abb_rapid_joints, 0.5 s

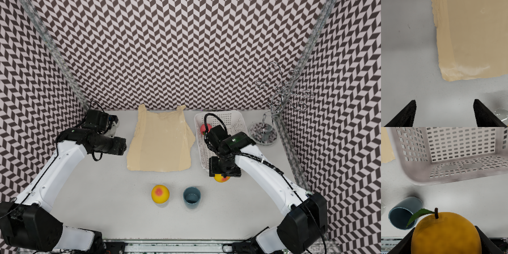R joints 31 85 79 -75 3 31, 246 -171 173, 14 2 -99, -1 -100 -2, 68. L joints -8 83 78 -57 -1 -1, 349 261 202, 46 -6 -89, -13 -99 0, 72. Camera -109 -55 892, 63 1 -78, 0 -100 -1
T_ROB_R: MoveAbsJ [30.6,84.6,78.5,-75.4,3.4,30.8], vmax, fine, tool0;
T_ROB_R: g_MoveTo 67.7;
T_ROB_L: MoveAbsJ [-8.0,82.6,78.0,-56.9,-0.7,-0.5], vmax, fine, tool0;
T_ROB_L: g_MoveTo 72.2;

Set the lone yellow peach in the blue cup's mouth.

T_ROB_R: MoveAbsJ [32.7,77.9,69.9,-69.2,-2.6,24.4], vmax, fine, tool0;
T_ROB_R: g_MoveTo 60.2;
T_ROB_L: MoveAbsJ [-8.0,82.1,77.9,-56.9,-0.8,-0.8], vmax, fine, tool0;
T_ROB_L: g_MoveTo 71.9;
